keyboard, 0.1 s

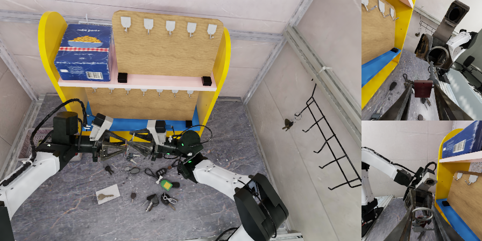R -80 562 317, -99 -15 7, 7 2 100, 35. L -112 612 316, 99 11 9, 12 -40 -91, 41. Camera 861, 11 81 58, 99 -14 0

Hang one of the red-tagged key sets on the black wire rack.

R> d8 f1 x7 L> a5
